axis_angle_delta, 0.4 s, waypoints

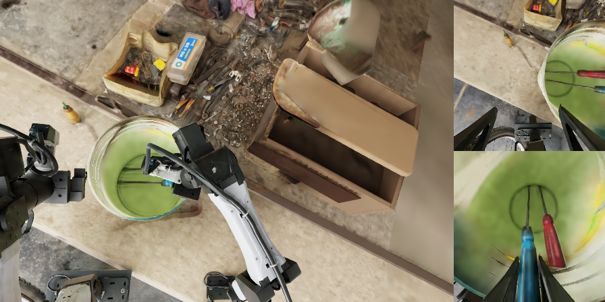R 290 -2 236, 6 28 -96, 98 -18 1, 27. L 275 257 307, 48 -2 -88, -1 -100 2, 92. Camera 144 20 908, 33 -21 -92, 1 -98 22

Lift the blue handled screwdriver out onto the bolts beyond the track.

right position: -2.7 -3.0 11.0; rotation: -0.18 -0.95 0.27 28.7; gripper: 0.0
left position: 0.0 0.0 0.0
